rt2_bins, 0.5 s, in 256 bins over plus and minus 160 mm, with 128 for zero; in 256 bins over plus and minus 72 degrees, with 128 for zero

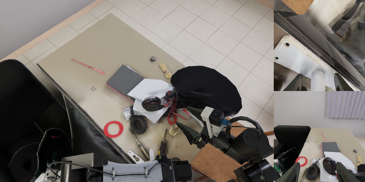R 217 -101 305, 55 82 -13, 83 -56 0, 62. L 59 -34 23, 2 4 -100, -14 99 4, 54. Camera 25 44 847, 44 2 -90, 8 -100 2

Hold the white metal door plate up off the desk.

0 128 128 128 128 128 128 83 128 129 179 115 126 128 106
